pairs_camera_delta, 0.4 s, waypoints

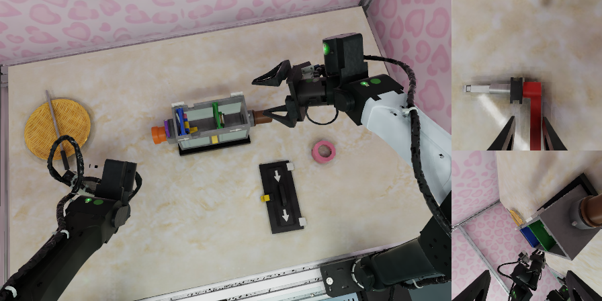R 83 -119 646, -85 -1 53, 36 73 58, 79. L -297 121 730, -44 2 90, 51 -82 26, 28. Camera 767, 0 -28 -96

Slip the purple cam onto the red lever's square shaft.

R: rotation rx=+0.1 ry=+0.0 rz=+0.0 grip=-1 | L: position x=-3 y=-7 z=+12 rotation rx=+1.6 ry=+0.3 rz=+0.5 grip=+1
